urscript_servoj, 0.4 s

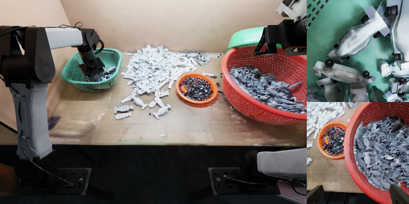R joints -12 76 98 -84 -7 -12, 272 -349 307, 47 2 -88, 3 -100 -1, 92. L joints -6 133 106 -56 -6 -44, 476 281 21, 14 9 -98, 62 -78 2, 33. Camera -84 -11 549, 60 0 -80, 0 -100 0
servoj([-0.2129, 1.3286, 1.7082, -1.4686, -0.1216, -0.2136]) # right
rq_move(0) # right
servoj([-0.1005, 2.3138, 1.8540, -0.9776, -0.1115, -0.7643]) # left
rq_move(163) # left

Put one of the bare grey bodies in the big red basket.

servoj([-0.0973, 2.3059, 1.8326, -0.9618, -0.1111, -0.7612]) # left
rq_move(180) # left
